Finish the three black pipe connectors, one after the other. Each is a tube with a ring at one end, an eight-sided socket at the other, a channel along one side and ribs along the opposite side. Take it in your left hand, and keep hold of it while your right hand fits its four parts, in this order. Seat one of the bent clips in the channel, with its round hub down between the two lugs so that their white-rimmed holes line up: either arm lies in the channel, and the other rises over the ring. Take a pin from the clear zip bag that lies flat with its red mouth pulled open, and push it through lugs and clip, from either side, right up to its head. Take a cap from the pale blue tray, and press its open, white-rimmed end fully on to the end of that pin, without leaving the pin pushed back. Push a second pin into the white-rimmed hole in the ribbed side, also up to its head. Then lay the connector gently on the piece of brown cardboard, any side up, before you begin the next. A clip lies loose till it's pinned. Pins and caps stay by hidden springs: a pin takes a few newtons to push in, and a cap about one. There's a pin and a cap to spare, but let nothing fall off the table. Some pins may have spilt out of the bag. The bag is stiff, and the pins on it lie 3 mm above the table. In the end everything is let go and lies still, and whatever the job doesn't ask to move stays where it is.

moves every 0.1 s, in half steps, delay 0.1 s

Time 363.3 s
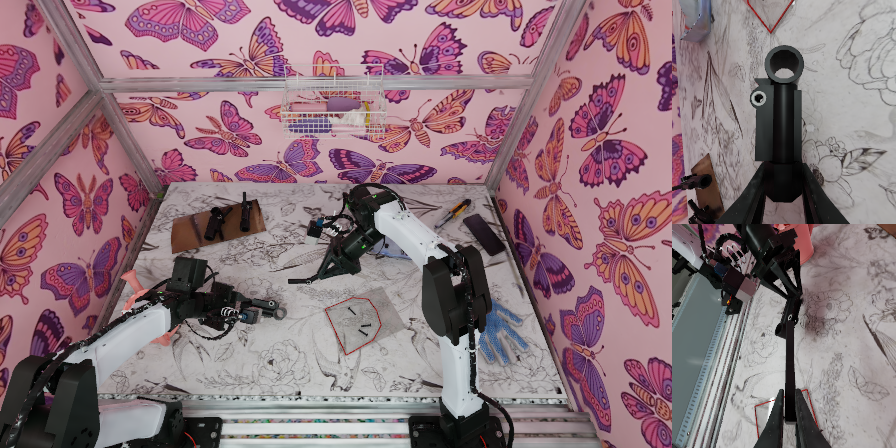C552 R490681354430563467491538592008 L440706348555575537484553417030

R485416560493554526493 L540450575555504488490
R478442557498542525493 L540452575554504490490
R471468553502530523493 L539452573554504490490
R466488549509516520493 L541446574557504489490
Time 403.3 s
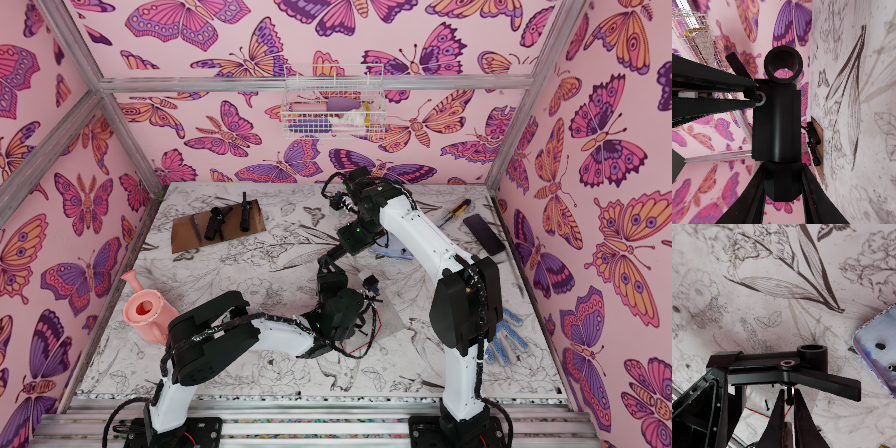C552 R508680371473595514579513560007 L486684369480504598492600495030

L508500495
L507500497
L507500497
L507500497
L507500497
L507500497
L507498497
L504498498
L504498498
L504498498
L504498498
L504498498
L504498498
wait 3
R496498507502500501495 L513500494500504500490
R491494513505498503495 L524500489500510500490
R486492517508498505495 L533500486500514500490
R481488526512498508495 L542502482498518499490
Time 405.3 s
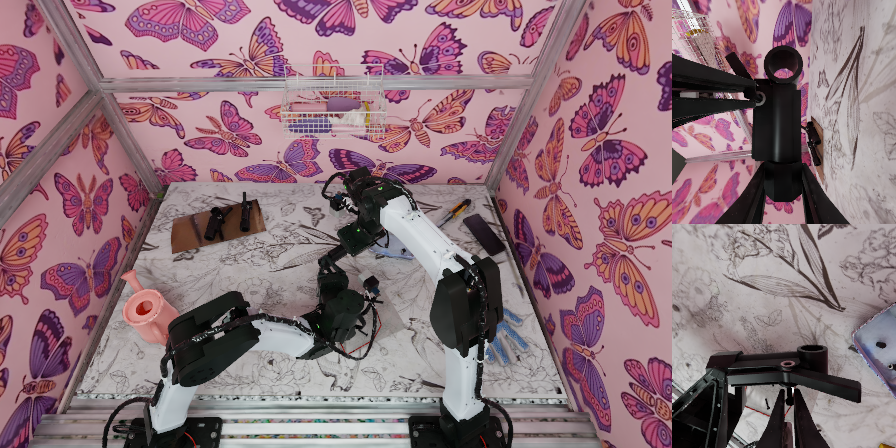C552 R508680371473595514579514560007 L487684369481503598491599495030

R480486528512498508495 L543502480499518497490
R480488528513498509495 L545502479499520497490
R479488529513498509495 L542500482499518497490
R479488529513498509495 L541502484499518497490
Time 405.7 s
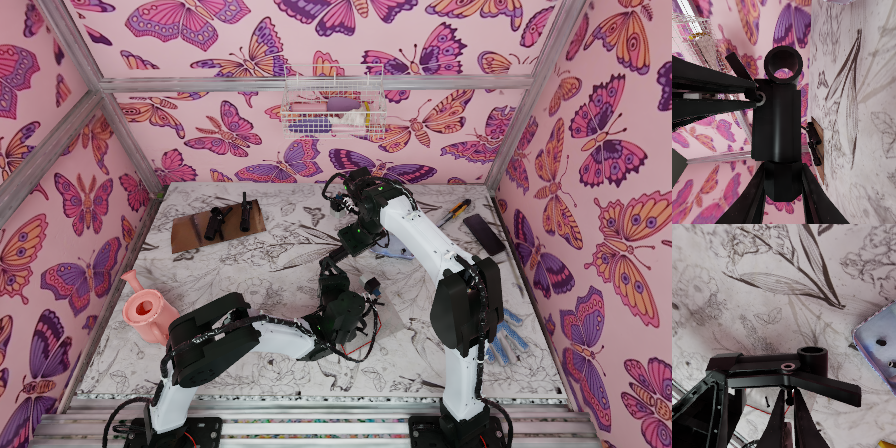C552 R509680370474596513579513560007 L487684368481503598491599495030

R481490526512498508495 L530500491499514497490
R483492522510498506495 L522500495499510497490
R485494519508500505495 L518500497499508497490
R489496517507500504495 L513500499501506498490
R490498515505500503495 L508500503501504498490
R492498512 L502500504501502498490
R495502508502500501495 L498500506501498498490
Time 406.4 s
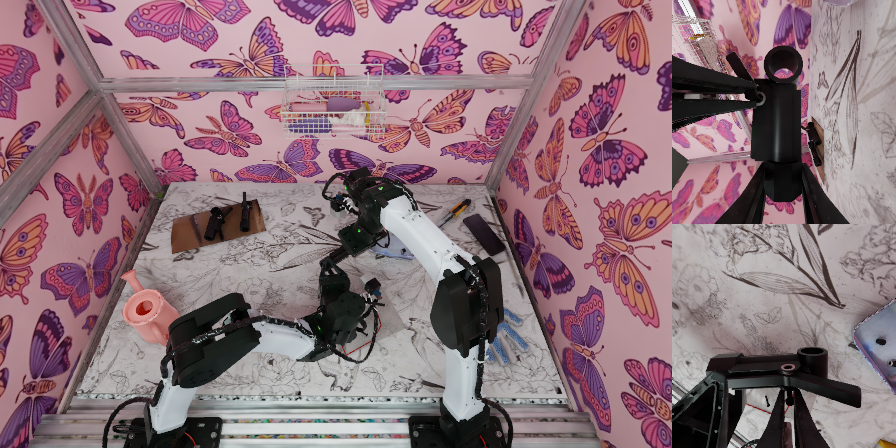C552 R509680370474596513579513560007 L488683368482503598490599495030

R495502508 L498500506
R495502508 L498502506
R495502508 L498502506
R495502508 L498500506
R495502508 L498502506
R495502508 L498500506
R495502508 L498502506
R495502508 L498502506
R495502508 L498500506
R495502508 L498502506
R495502508 L498502506
R496502507 L498502506
R497502505 L500502504
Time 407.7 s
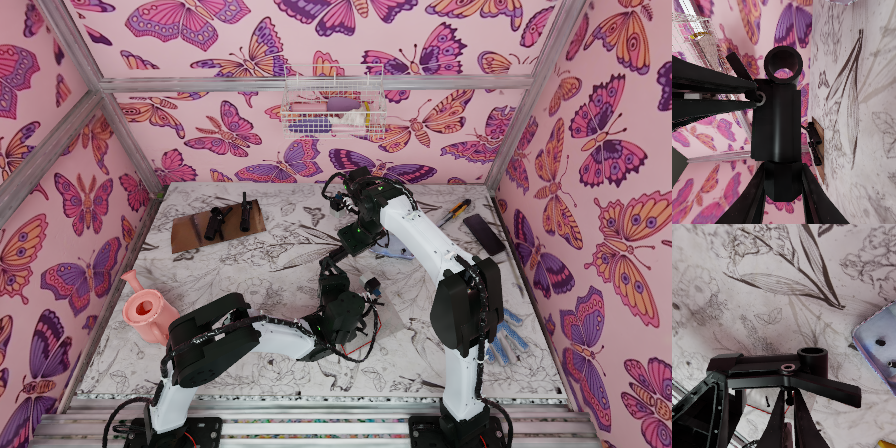C552 R509680370474596513579513560007 L487683368481503598491599495030

R500502504 L500502504
R500502504 L502502504
R500502504 L502502504
R500502504 L502502504
R500502504 L501502503
R500502504 L502502504
R500502504 L502502504
R500502504 L502502504
R500502504 L502502504
R501502503 L502502504
L503502502
L503502502
L503502502
L503502502
L503502502
L503502502
R506506494497500498514 L495502504500498500490
R513510487493500496513 L488502507500494500490
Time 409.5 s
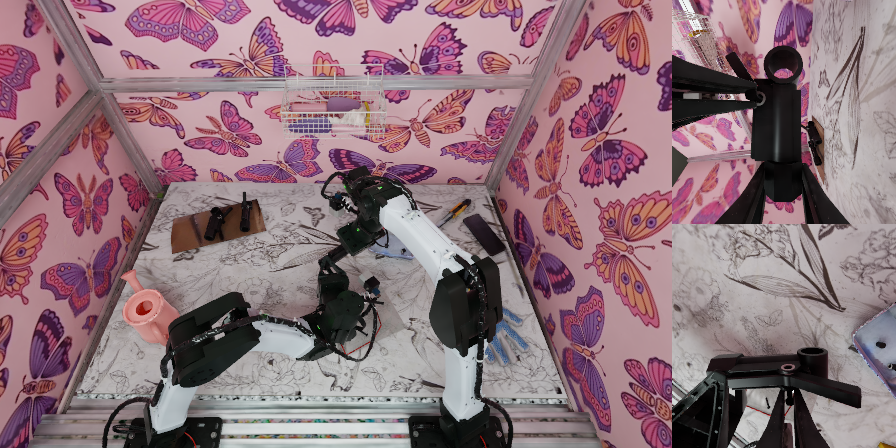C552 R508680371473595514579513560008 L487683368480503598491599495030

R513510487493500496510 L490502505
R512508484492500495500 L492502505
R511512483492500495500 L482504513500494500490
R511512483492500495500 L476504518500492500490
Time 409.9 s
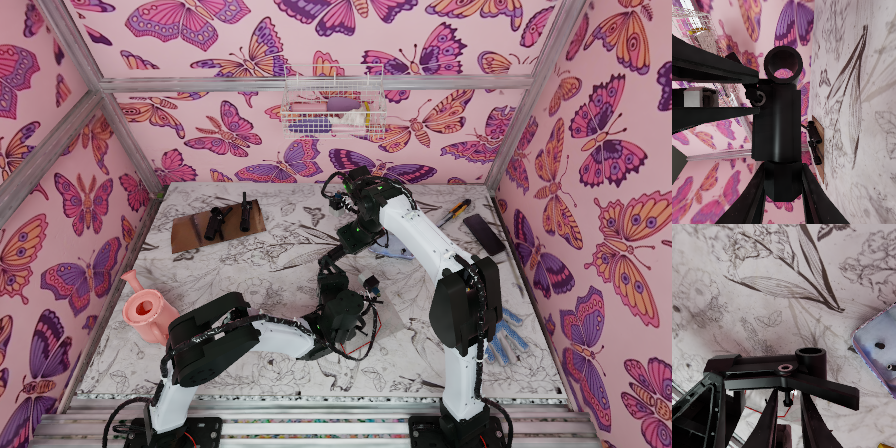C552 R508680371473595514579513560019 L486683368480503598492600496030

R512512484492500495500 L470504524499490502490
R512512481492500495500 L474506519498490503490
R512510481492500495500 L478508519498492503490
R511506483493500496500 L483508515498494503490
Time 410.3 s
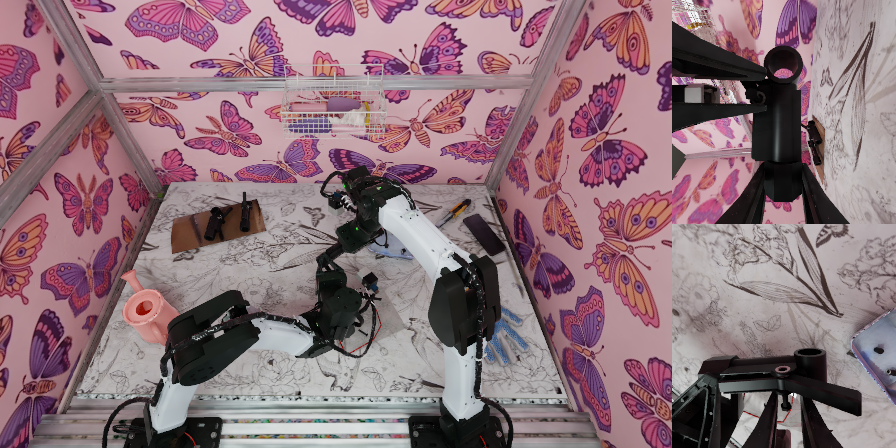C552 R507680373472595516579513560019 L485683370479502598493600496030

R508506484493500496500 L485510516497496505490
R509506482493500496500 L486510515497496505490
R510508480492500495500 L489510510497498505490
R512508477490500494500 L495510504497498505490
